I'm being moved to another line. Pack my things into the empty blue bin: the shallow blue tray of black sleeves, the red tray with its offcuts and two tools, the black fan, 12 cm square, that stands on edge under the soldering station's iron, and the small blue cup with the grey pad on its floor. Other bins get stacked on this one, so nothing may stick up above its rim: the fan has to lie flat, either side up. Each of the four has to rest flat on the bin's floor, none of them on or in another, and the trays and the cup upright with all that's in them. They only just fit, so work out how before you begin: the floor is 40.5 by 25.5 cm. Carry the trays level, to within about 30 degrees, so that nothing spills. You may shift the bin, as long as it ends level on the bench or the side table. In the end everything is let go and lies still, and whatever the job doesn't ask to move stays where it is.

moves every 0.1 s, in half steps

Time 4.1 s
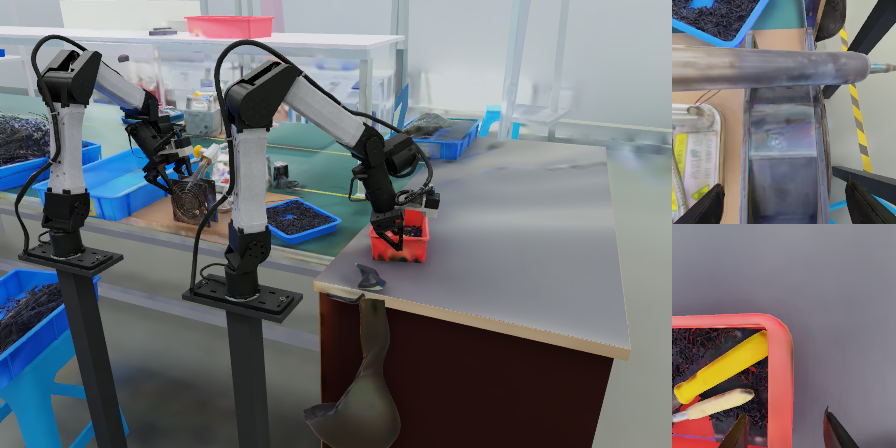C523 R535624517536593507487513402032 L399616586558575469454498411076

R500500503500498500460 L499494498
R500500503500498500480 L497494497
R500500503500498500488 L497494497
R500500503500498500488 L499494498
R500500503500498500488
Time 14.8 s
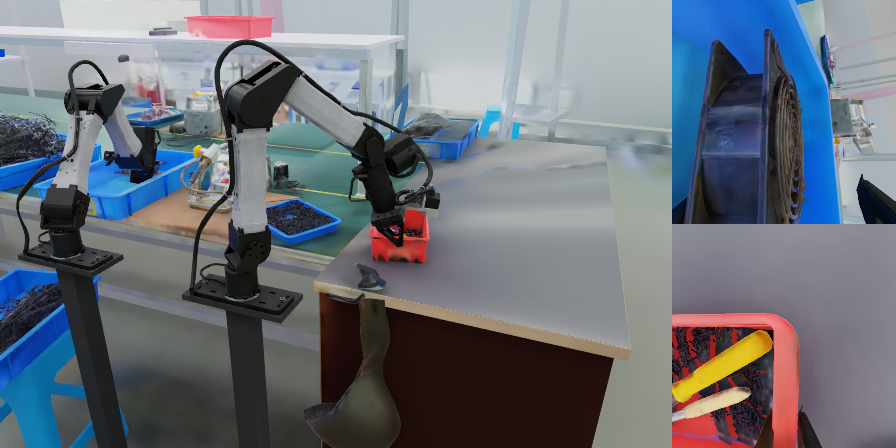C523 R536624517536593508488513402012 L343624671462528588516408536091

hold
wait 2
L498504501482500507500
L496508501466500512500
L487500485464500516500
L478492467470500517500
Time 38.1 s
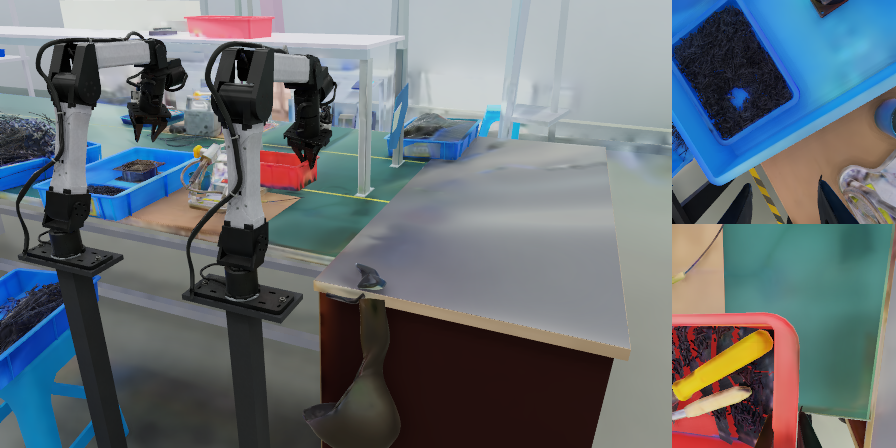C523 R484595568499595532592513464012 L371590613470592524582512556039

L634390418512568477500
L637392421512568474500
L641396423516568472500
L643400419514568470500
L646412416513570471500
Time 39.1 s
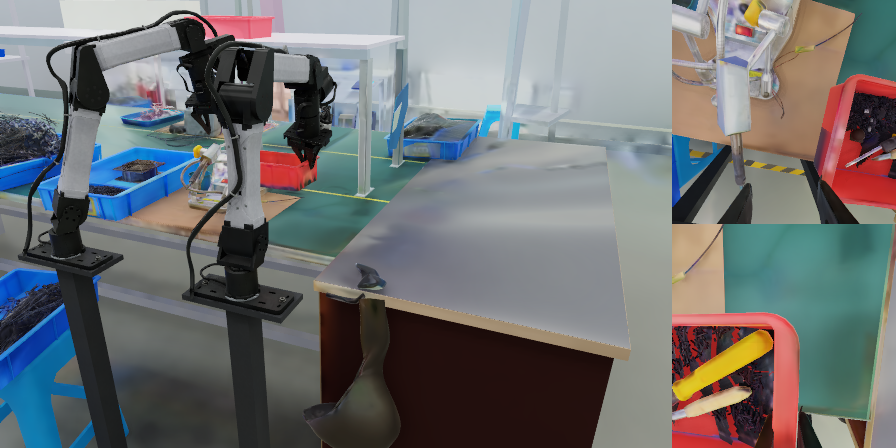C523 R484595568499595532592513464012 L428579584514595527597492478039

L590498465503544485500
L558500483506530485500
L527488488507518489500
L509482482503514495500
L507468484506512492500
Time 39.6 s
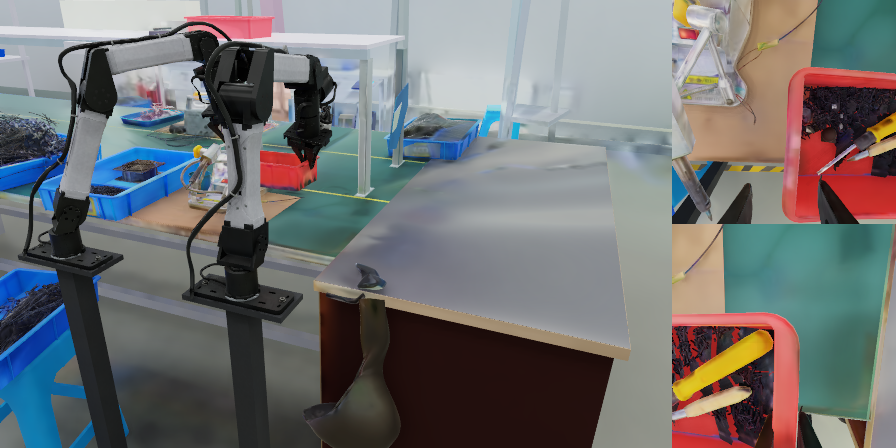C523 R484595568499595532592513464012 L437585583520595524594489467039

L509468485506512492500
L506468485506510492500
L506466485506510492500
L506468485505508491500
L502468490504506492500
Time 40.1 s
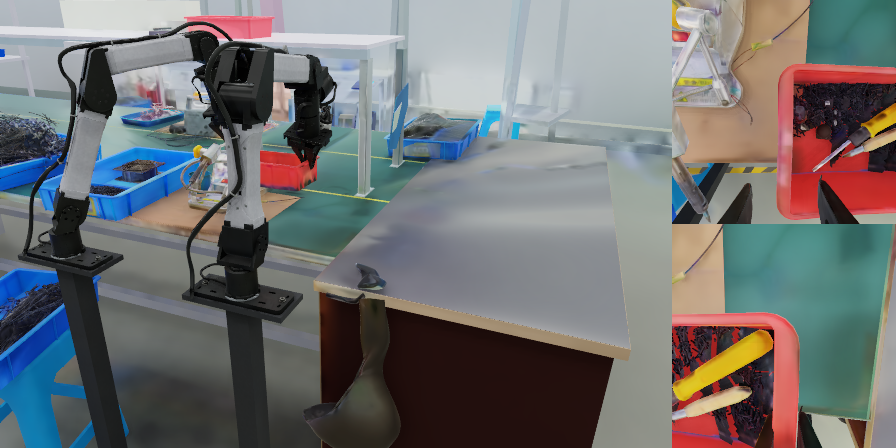C523 R484595568499595532592513464012 L438584581522594525592488463039

L498472494505504493500
L497480497
L499488498
hold
hold
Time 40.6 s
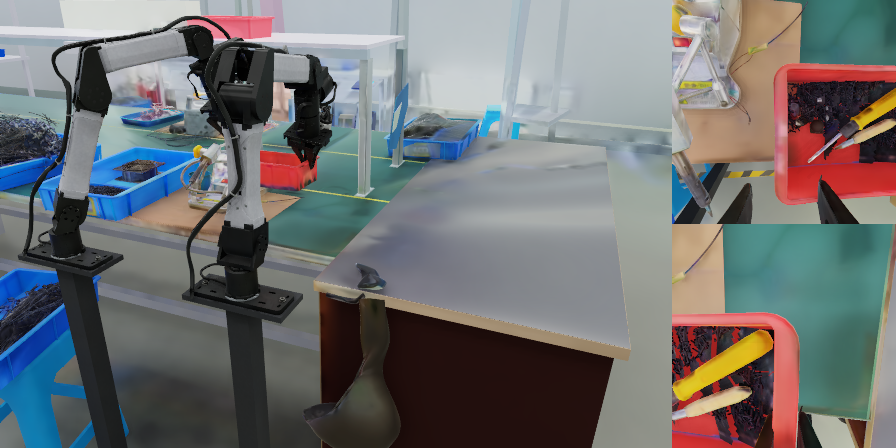C523 R484595568499595532592513464012 L438581581525593526591486462039

hold
L505518509496500498500
L507536515492500496500
L510560518490500498500
L505574519490500500500
L502568519491498502500
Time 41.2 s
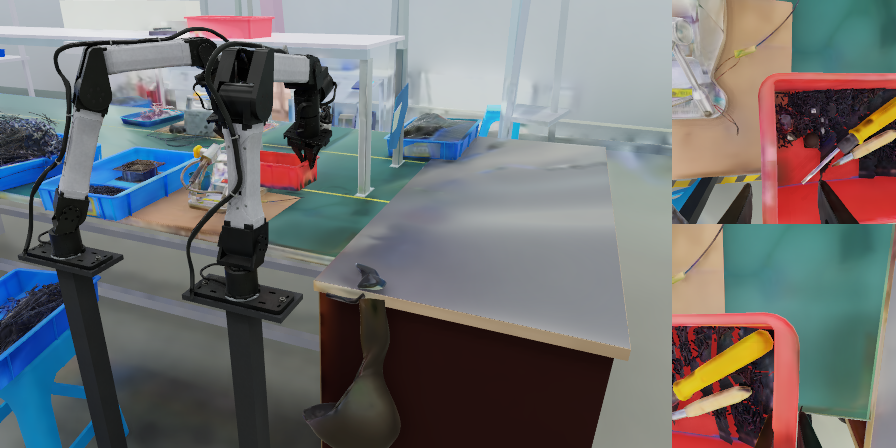C523 R484595568499595532592513464012 L441588582528593524590482461039

L500560516493498504500
L500554516495498504500
L500556516495498504500
L493546514494498505500
L490536510494496505500
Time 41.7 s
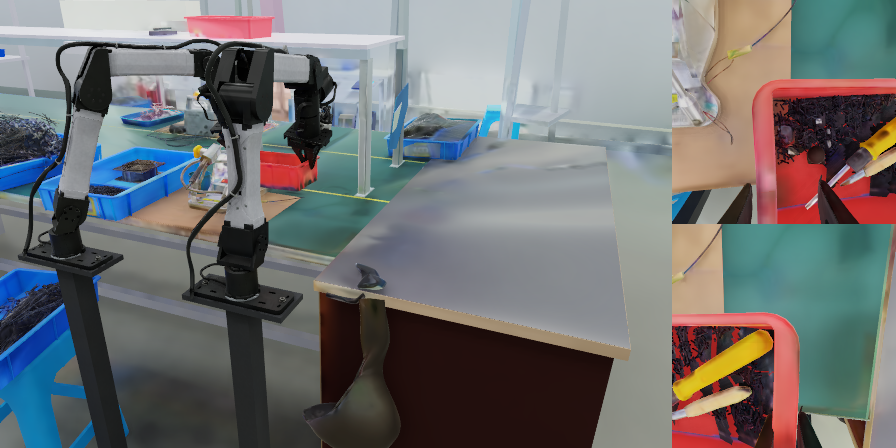C523 R484595568500595532592513463012 L443593583530593523590481460039

L493528511494496505500
L493526511494496505500
L493526511494496505500
L493526511494496505500
L494526508495498507460
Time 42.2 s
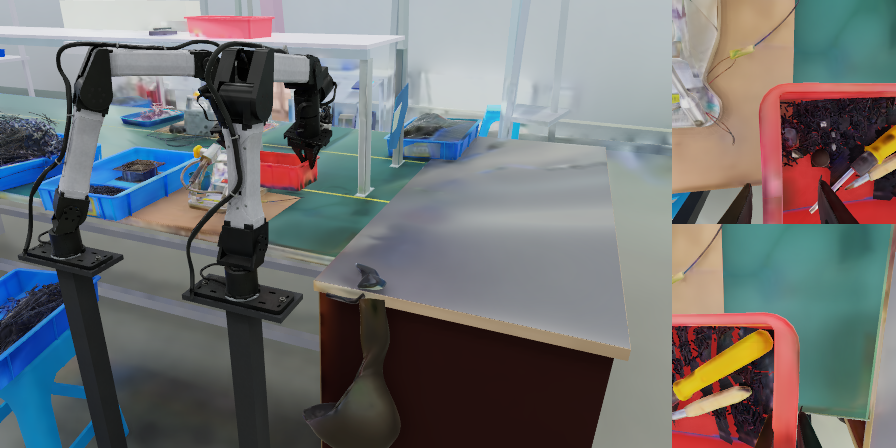C523 R485595568500595532592512463012 L442595585528593523591482461027

L495522504497498505460
L502512499498500501486
R496498501 L505508496497502500488
R496498501 L503508497498500501488
R496498501 L503506497498500501488
R496498501 L503506497
R496498501 L502506499
R496498501 L502506499
R496498501 L502506499
R496498501 L502506499
R496498501 L500504500
R496498501 L498504501
R496498501 L500504500
R496498501503500503528 L500504500
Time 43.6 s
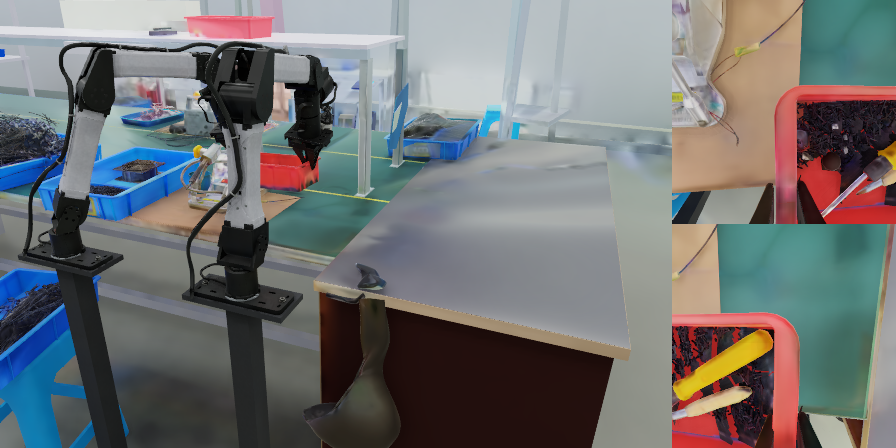C523 R485595568500595531592512463016 L441596585527594522591483462013

R496498501503500503528 L500504500
R499498498502500499520
R513502494498504491500 L498478501503500495490
R516502492497504490500 L501466502506500492490
R518506490497504490500 L501466502506500492490
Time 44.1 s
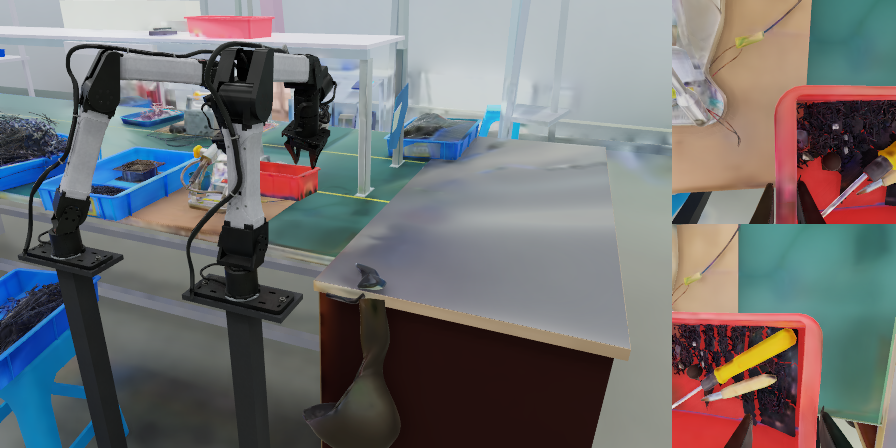C523 R482594569495594535592518465039 L441601585523595519592486463013

R517488489495504491500 L501466502506500492490
R515472487494504492500 L501466502505500491490
R513446487495504494500 L501470502504500492490
R515428493498502494500 L503480500503500495490
R514424491 L504492502
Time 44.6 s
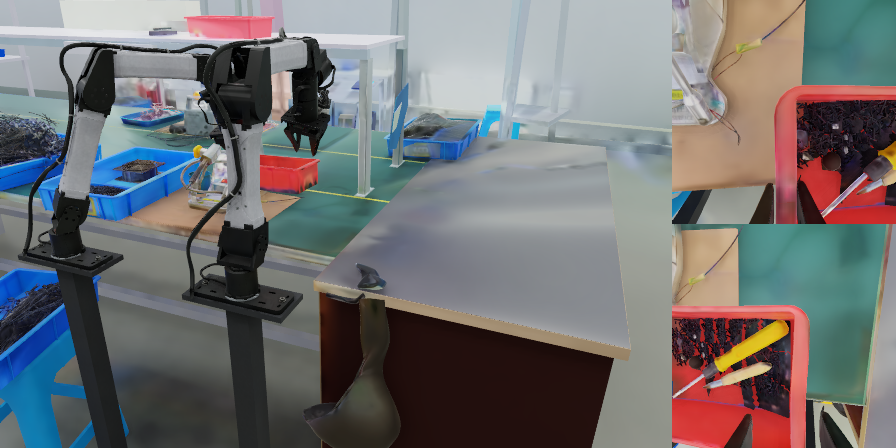C523 R483583566498594534592514464039 L441597585526594521591483462013

R514428491 L503500503
R515448493493502498500 L492494484502496499490
R515466496493502498500 L478490464500492500490
R514494499492500499500 L452480426500482500490
R516510500492500499500 L433474400500476500490
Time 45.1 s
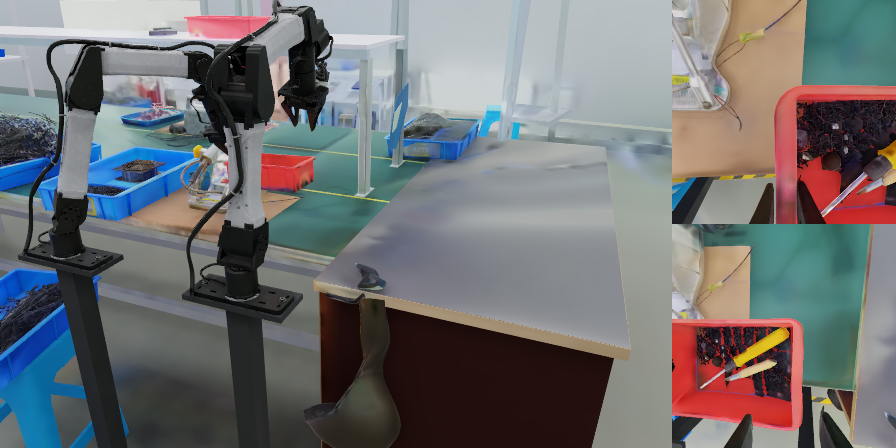C523 R482569565500593536593514465039 L437594578527593523592483465013

R514520501490500500500 L419468386499466498490
R514522501490502500500 L410468388499460498490
R516522500490502500500 L403464401500452497490
R514520499490502500500 L398462413502446496490
R513518500493502501500 L391446450505438491490
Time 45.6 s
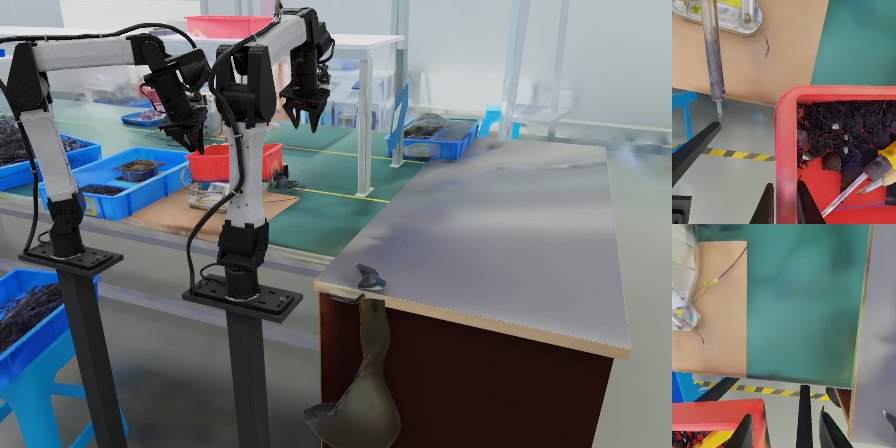C523 R483571565499594533592513464039 L418582554525593527596479482013

R510510500 L386434485508430488490
R504502499 L389428535513426487490
L398424568516426484490
L412426601520430486490
L408434617521434493490
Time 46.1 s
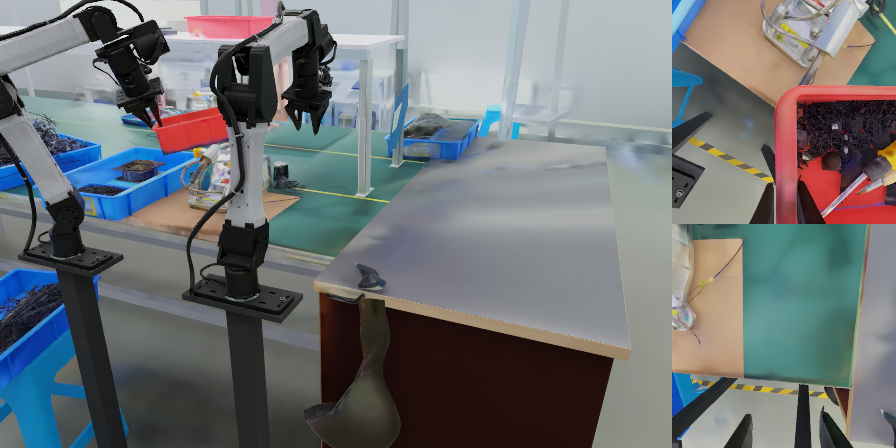C523 R484572565500595532592513464039 L395567560520589542592468523013

L408452627517440502490
L408464630515448509490
L412482635509454514490
L418498637504458517490
L425522639496460517490
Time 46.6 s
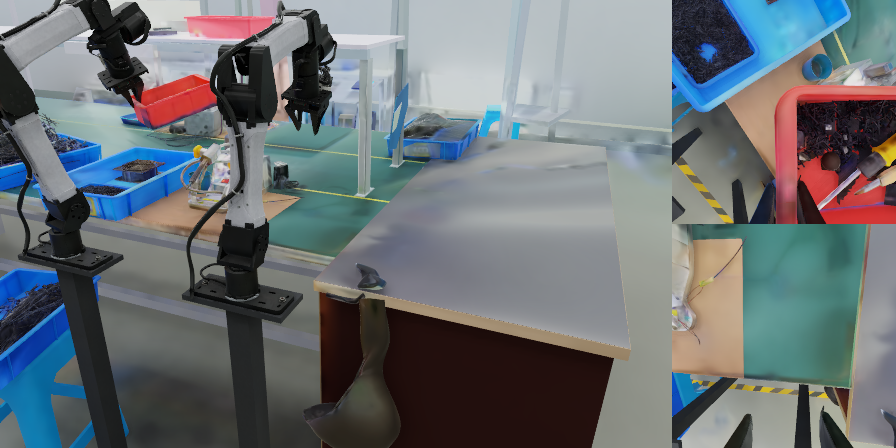C523 R484572565500595532592513464039 L376560586501585553576465555013

L428538637490462516490
L433558633486464514490
L439570630483464511490
L447586624484464508490
L453598622484462506490
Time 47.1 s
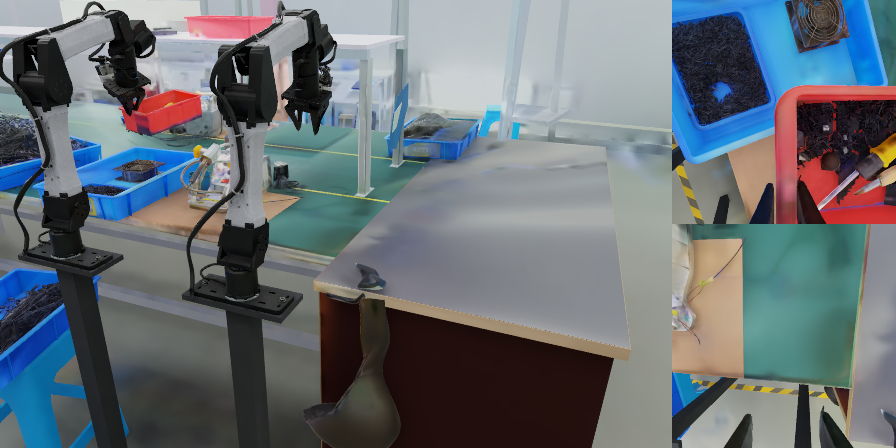C523 R484572565500595532592513464039 L363573612483589543560475576013

L459608614484462506490
L461612613485460504490
L466614606488460505490
L466612600491460505490
L471598568495468507490
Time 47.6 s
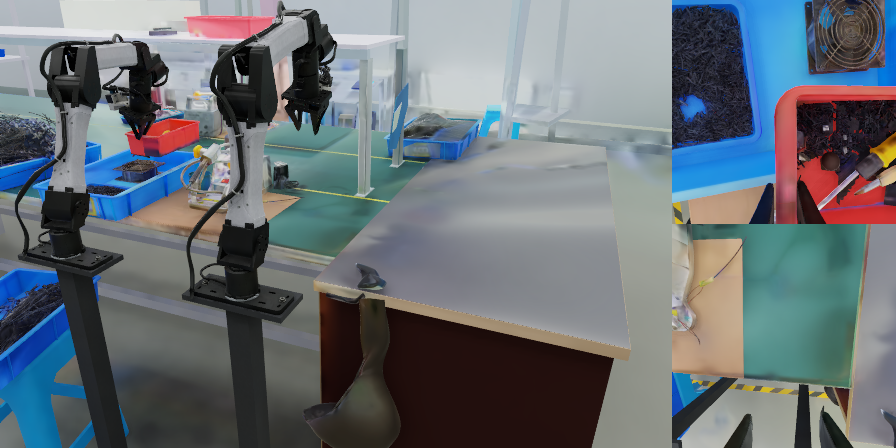C523 R484572565500595532592513464039 L359595633476592530543483588013

L475584542498476507490
L477552516498484507490
L477542501492488509490
L476540493490490510490
L475540495490492510490
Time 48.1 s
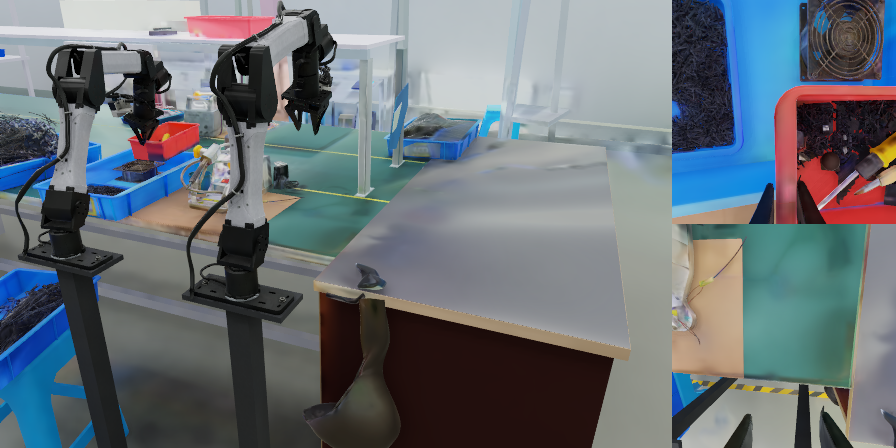C523 R484572565500595532592513464039 L359599637476592532539479590013

L475540495490492510490
L476536496490492510490
L480532498492492509490
L486526499492494506490
L492514496495498504490
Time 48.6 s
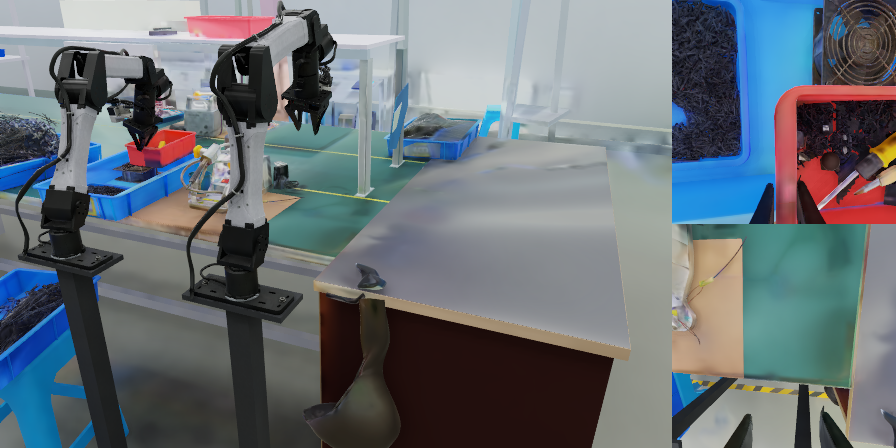C523 R484572565500595532592513464039 L356603637471592528536484592013

L497504497
hold
hold
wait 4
L497518497
L496538495500500500490
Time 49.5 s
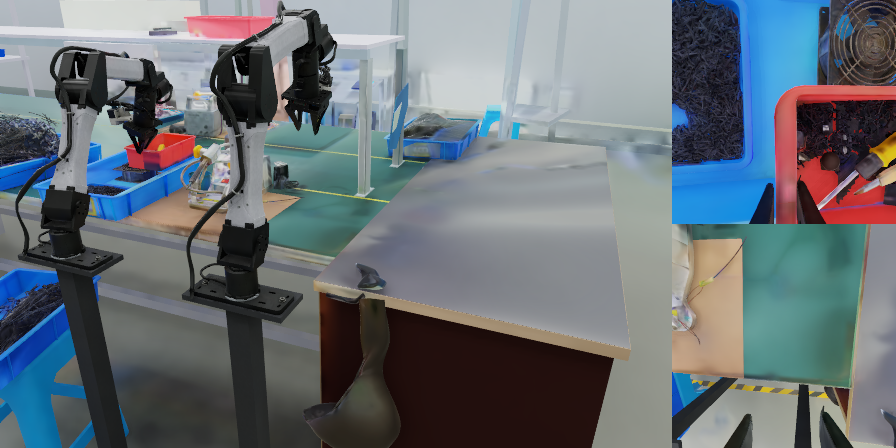C523 R484572565500595532592513464039 L356606637470592526536486592013

L498552494
L497552497
L497544500
L496536501
L494528505
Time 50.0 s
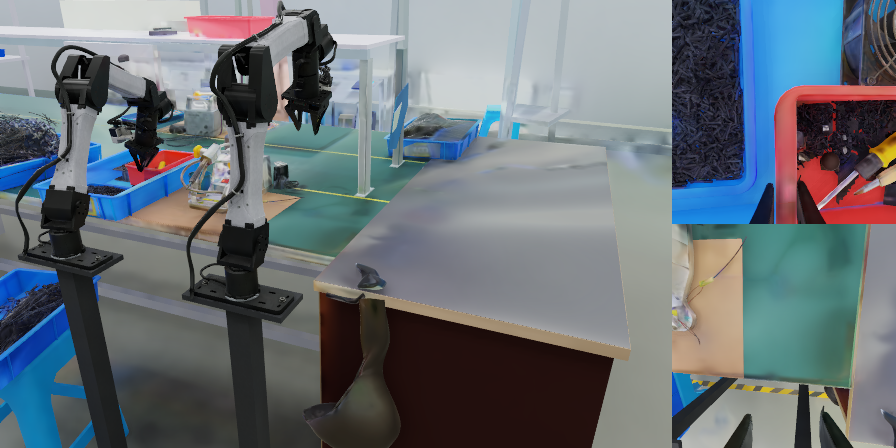C523 R484572565500595532592513464039 L355619635470592525536486592013

L494524508
L494522508
L497526505
L500530503
L498538501
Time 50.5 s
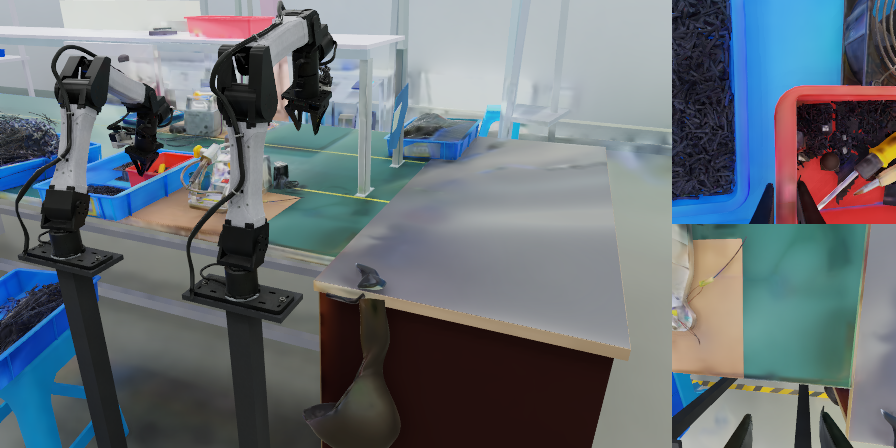C523 R484572565500595532592513464039 L355623637470591528536483592013

L498530504
L500522510
L500516510
L500514510
L500514510498502501528
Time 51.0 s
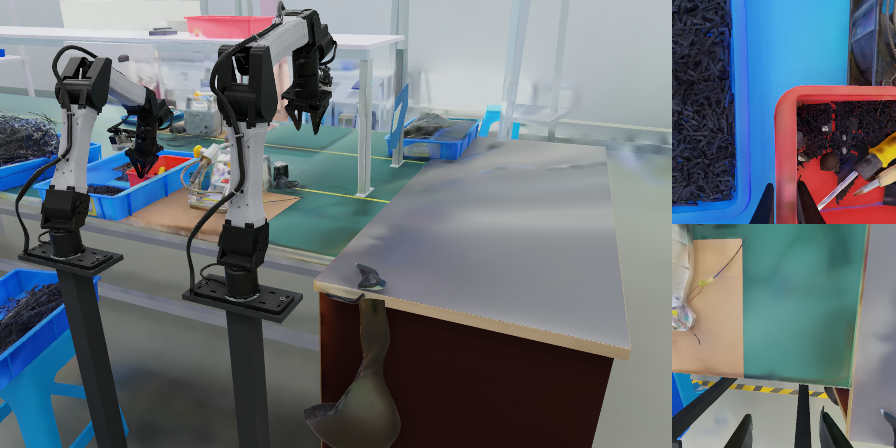C523 R484572565500595532592513464039 L354624637470591528536484592016

L500514510498500501528
L502516509497500500519
L504516507
L504510507
L504500507
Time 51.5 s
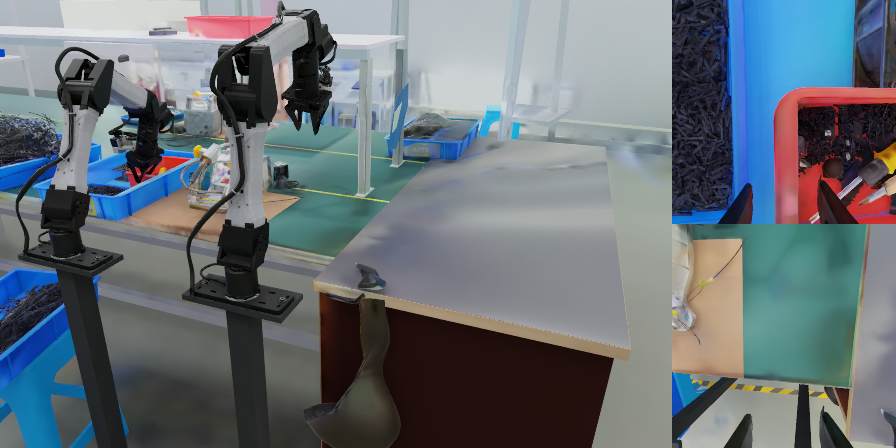C523 R484572565500595532592513464039 L354626637469591526536485592039

L505498506
L504500502
L503502500
L503502497
L502502499
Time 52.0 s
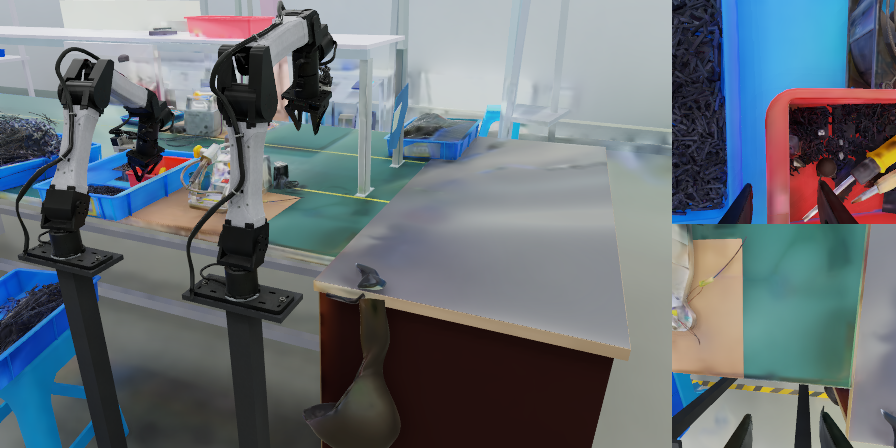C523 R484572565500595532592513464039 L354626638469591527535485592039

hold
hold
hold
L502478496
L503456495
L510424497
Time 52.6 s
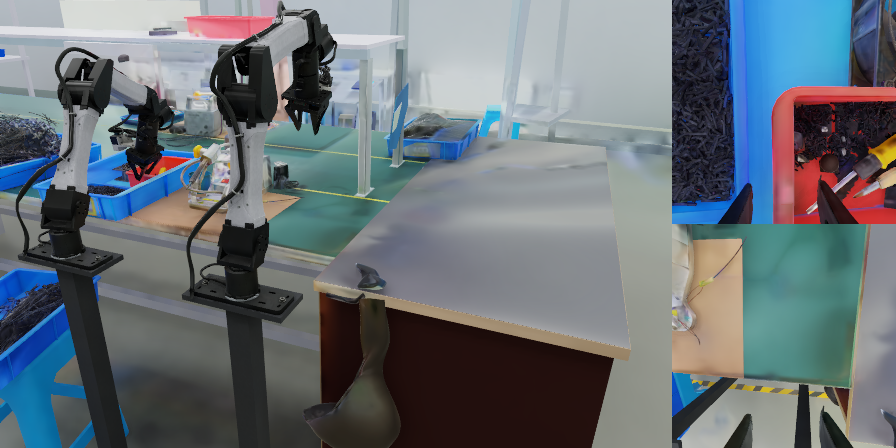C523 R484572565500595532592513464039 L354623637469592524535488593039

L516400500506502498500
L552394504500516482500
L586394504492528465500
L634424509486540452500
L671470510480550444500
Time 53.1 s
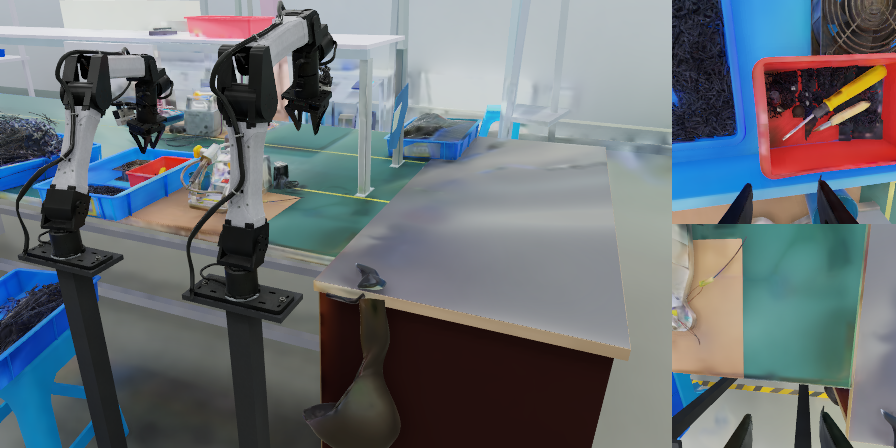C523 R484572565500595532592513464039 L365603638486597521542486590039

L676528500471552446500
L663552493470550447500
L613556493478536461500
L575552493490524475500
L546528490496514485500
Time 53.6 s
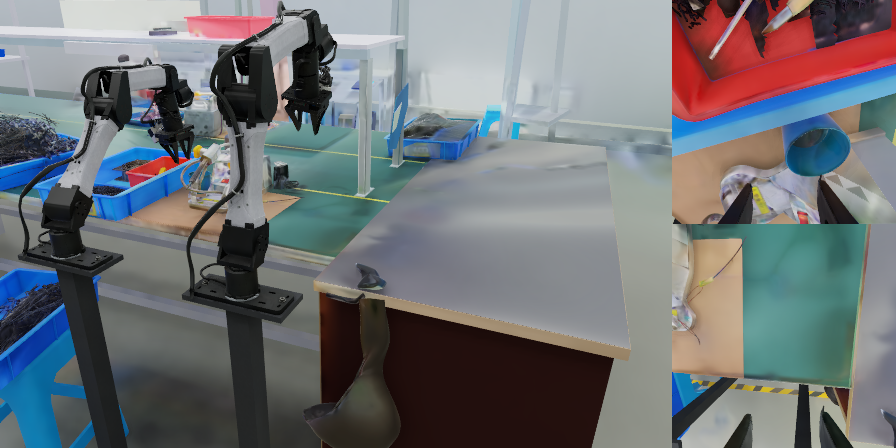C523 R484572565500595532592513464039 L386613640514599508557486581039

L530518483495510494500
L522512479495510497500
L519510482496508498500
L518510480494508499500
L517508483496508498500
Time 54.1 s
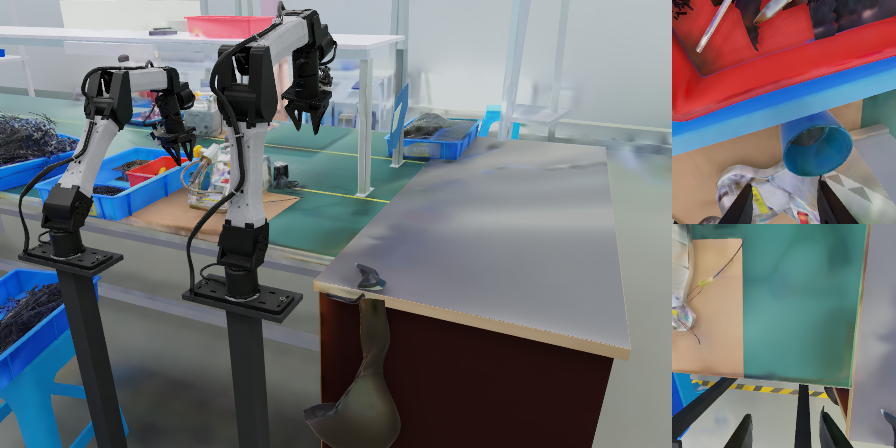C523 R484572565500595532592513464039 L388614639515599506558486580039

L514504486497506500500
L508500491
L503494497
L500494500
L500494500
L500494500
L500494500
L500494500
L500494500
L500494500
L500494500
L500494500
L500494500
L500494500
L500494500
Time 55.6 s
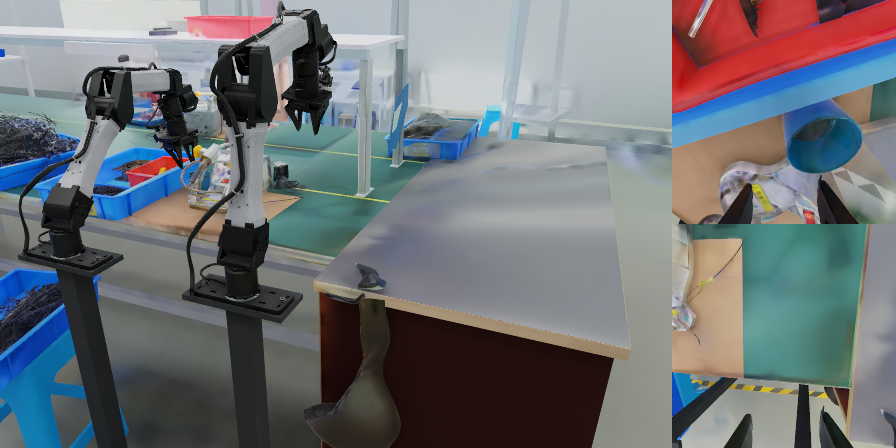C523 R484572565500595532592513464039 L389615637515599504560487579039

L500494500
hold
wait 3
L501506502
L501512502
L503518500
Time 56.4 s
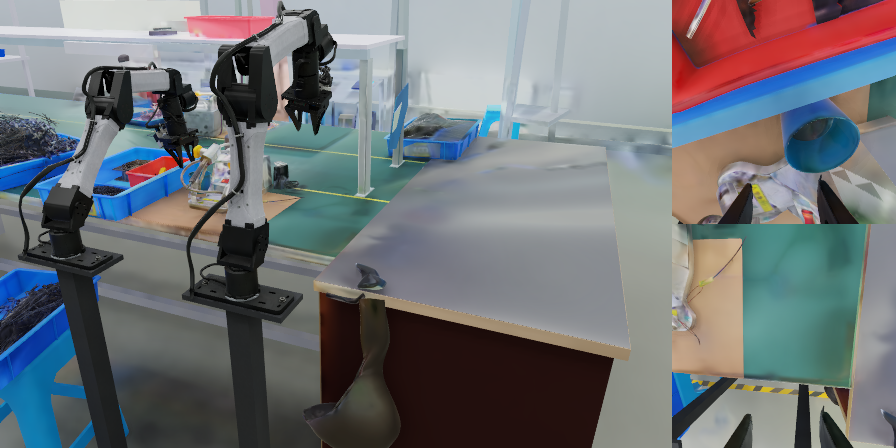C523 R484572565500595532592513464039 L389616637516599505560486579039

L502518499
L502514499
L503514500
L503514500
L503512500
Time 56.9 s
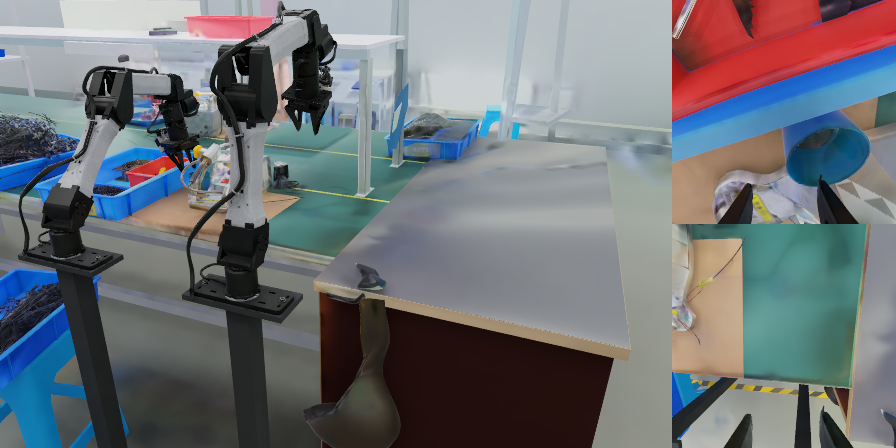C523 R484572565500595532592513464039 L390619637516599505560487579039

L503514500
L503516500
L503518500
L502512499
L503514500
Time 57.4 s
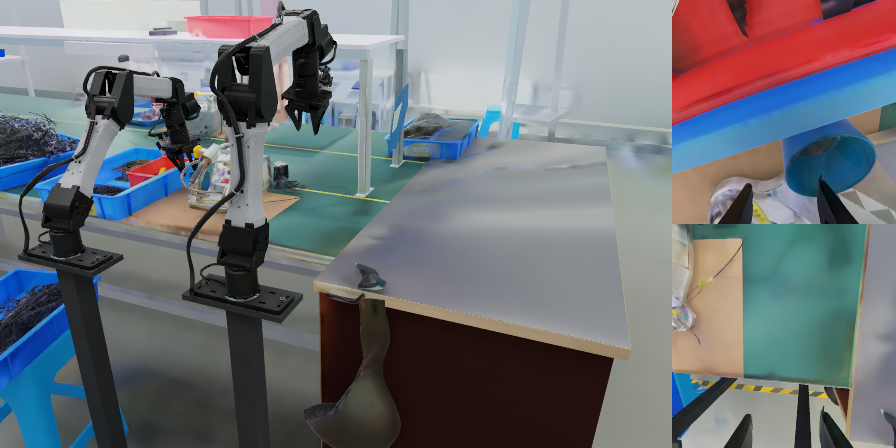C523 R484572565500595532592513464039 L391622638516599505561486578039

L503518500
L503520500
L503520500
L502522499
L503524500
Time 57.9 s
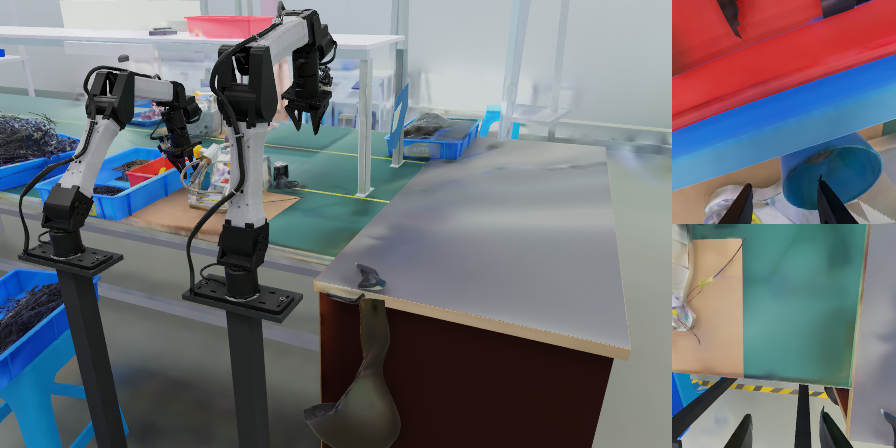C523 R484572565500595532592513464039 L391624638516599506561485578039

L503526497
L503526500
L502528499
L502524499
L499522496
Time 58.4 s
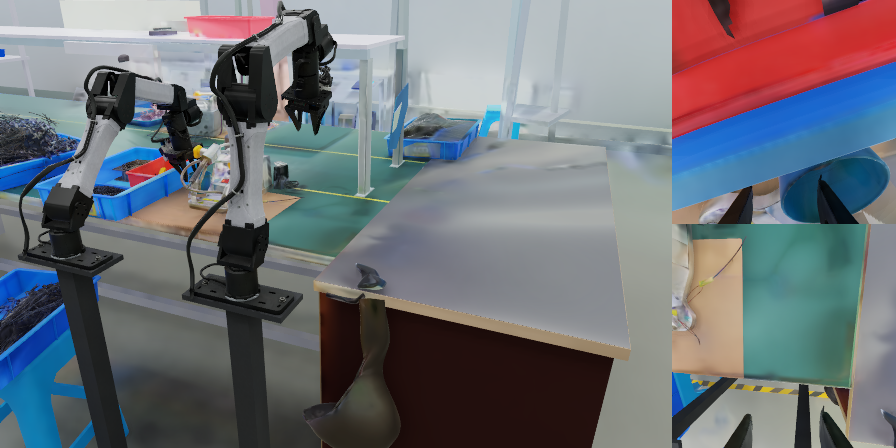C523 R484572565500595532592513464039 L392626638516598507561485578039

L500520497
L500518497
L500518497
L499518498
L499516498
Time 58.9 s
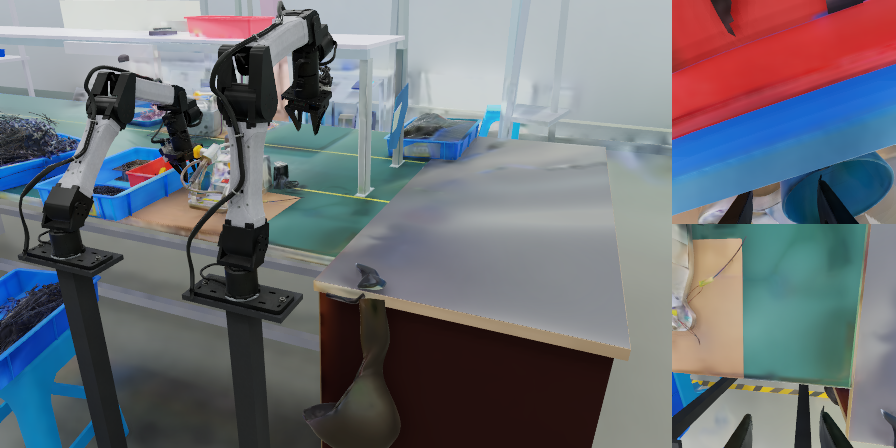C523 R484572565500595532592513464039 L392627638516598506561485578039

L499514498
L499514498
L499514498
L499514498
L499514498
L499512498
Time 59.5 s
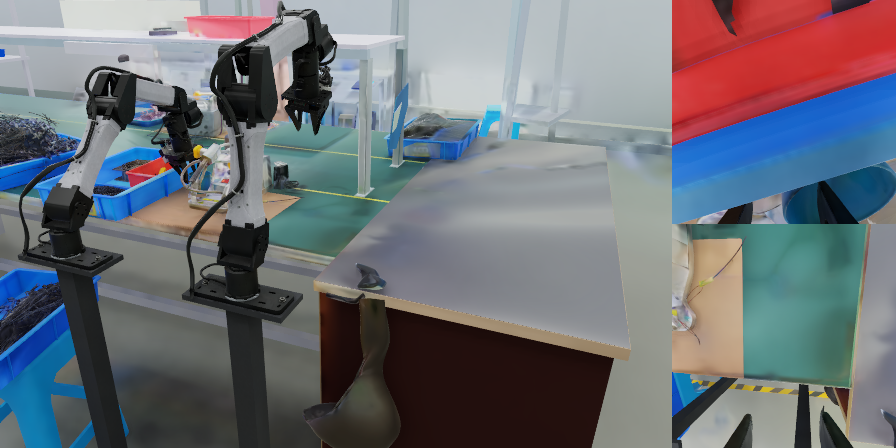C523 R484572565500595532592513464039 L392628638516599506560486579039

L500506500
hold
hold
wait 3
L501498502502502499495
L501498502502502499495
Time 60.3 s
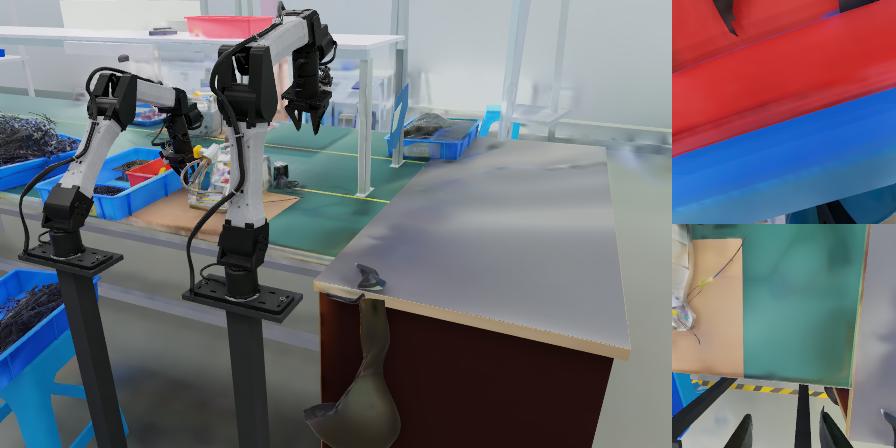C523 R484572565500595532592513464039 L392629638516599505560487579036

L500498500502502499495
L498498501500502500495
L498498501501502502495
L498498501501500502495
L498498501500500500495
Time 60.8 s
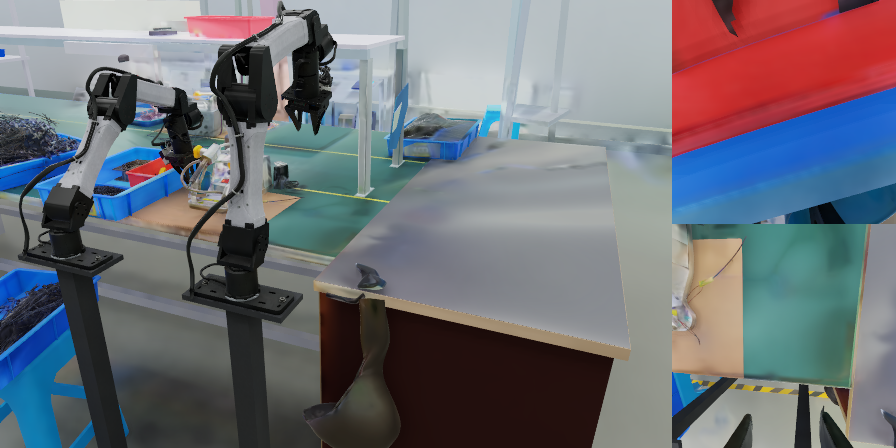C523 R484572565500595532592513464039 L392629638516599505560487579027

L500498500500500500495
L501498502502500499495
L500498500500500500495
L500498500500500500495
L500498500500500500495
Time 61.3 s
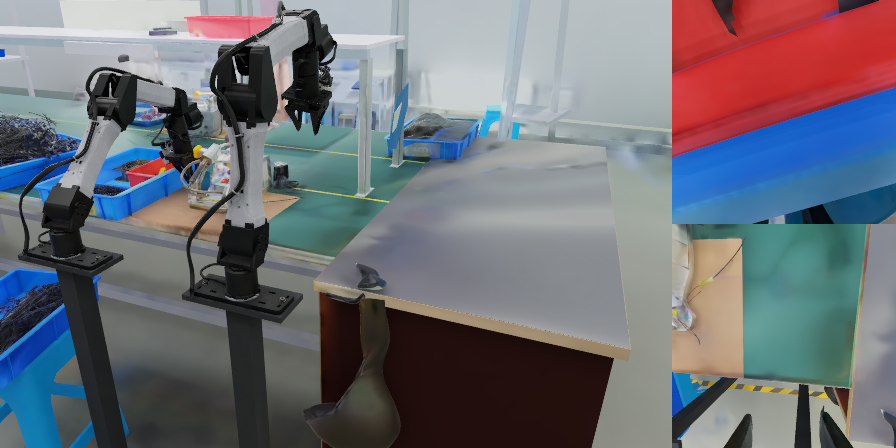C523 R484572565500595532592513464039 L392629638516599505560487579018

L500498500500500500495
L500498500502500499495
L501498502502500499495
L500498500500500500495
L500498500500500500495
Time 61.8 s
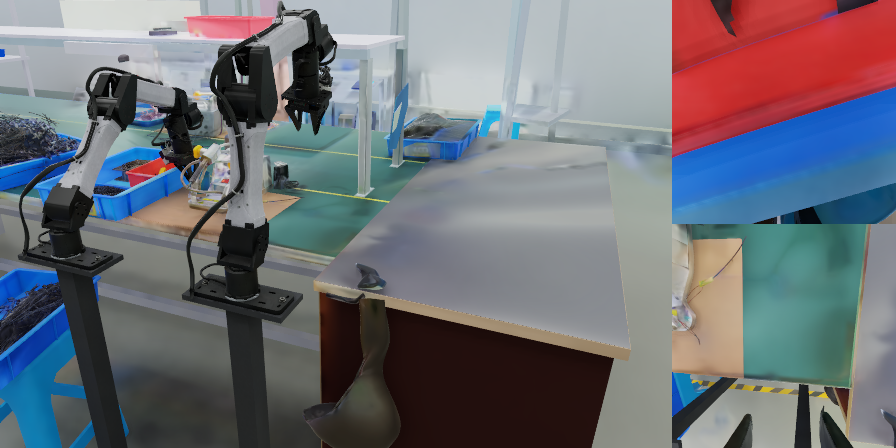C523 R484572565500595532592513464039 L392629638516599505560486579008

L500498500500500500495
L500498500500500500495
L500498500500500500495
L500498500500500500495
L500498500500500500508
L497480503
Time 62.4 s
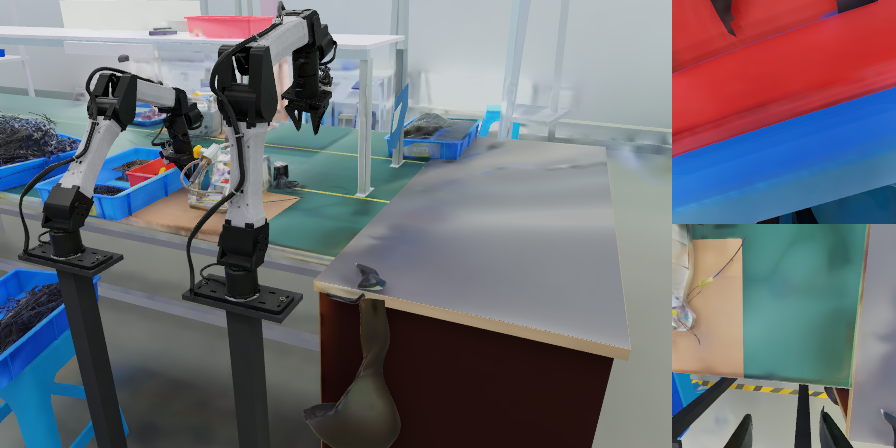C523 R484572565500595532592513464039 L392629637516599505560487579007

L493462504
L490440510506500498500
L490428516510500497500
L487412513515500496500
L483394514521500493500
